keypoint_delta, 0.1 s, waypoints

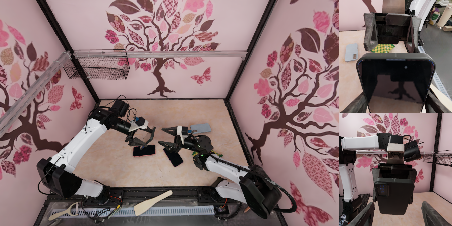R -30 567 329, -95 -27 16, 17 -1 98, 65. L -107 589 335, 85 50 -17, -18 -4 -98, 74. Camera 877, 0 77 64, 100 0 0

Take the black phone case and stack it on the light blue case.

R497501502498497502503500510 L500500500507501540493498460
